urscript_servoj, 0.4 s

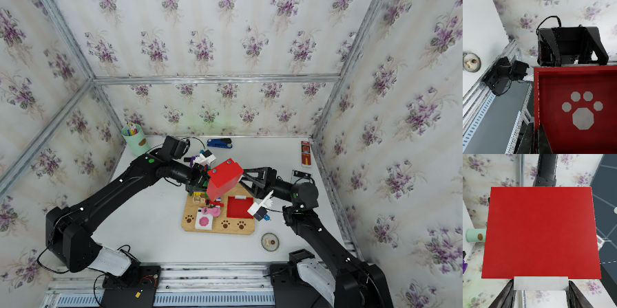R joints 14 58 27 58 -59 -70, 219 -100 361, 23 94 23, -13 -21 97, 49. L joints -32 87 78 -42 72 -37, 202 -9 322, -34 -91 -24, -14 -20 97, 4. Camera -127 -60 887, 64 -1 -77, -1 -100 0
servoj([0.2456, 1.0081, 0.4790, 1.0080, -1.0298, -1.2244]) # right
rq_move(113) # right
servoj([-0.5521, 1.5234, 1.3611, -0.7246, 1.2639, -0.6493]) # left
rq_move(244) # left

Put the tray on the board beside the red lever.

servoj([0.2456, 1.0081, 0.4790, 1.0080, -1.0293, -1.2261]) # right
rq_move(76) # right
servoj([-0.5517, 1.5253, 1.3634, -0.7279, 1.2649, -0.6453]) # left
rq_move(255) # left
